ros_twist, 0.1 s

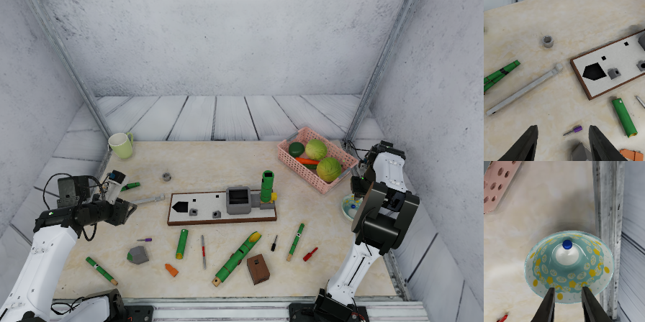R 355 -495 102, 5 -5 -100, -18 -98 5, 26. L 285 299 190, 62 -25 -74, -37 -93 0, 53. Camera -127 -64 881, 65 0 -76, -1 -100 0

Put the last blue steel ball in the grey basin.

right_twist: {linear: {x: 0.006, y: -0.026, z: -0.010}, angular: {x: 0.04, y: 0.03, z: 0.01}}
right_gripper: {position: 0.025}
left_twist: {linear: {x: 0.000, y: 0.000, z: 0.000}, angular: {x: 0.00, y: 0.00, z: 0.00}}
left_gripper: {position: 0.052}
